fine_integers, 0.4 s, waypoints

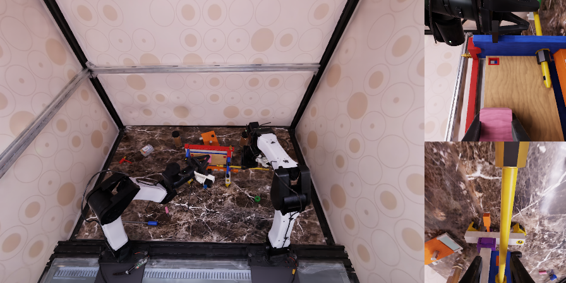R 366 -208 129, 7 22 -97, -100 8 -5, 31. L 358 -31 183, 66 -75 1, 1 -1 -100, 30. Camera -121 -72 885, 64 2 -77, 2 -100 -1
36611,-20836,12892,-19947,21503,1691,3061,35786,-3128,18263,-6755,17932,-18074,2989

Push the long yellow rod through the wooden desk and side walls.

36172,-23377,12818,-20078,21669,1771,3106,35984,-2930,18266,-6923,17834,-17938,0
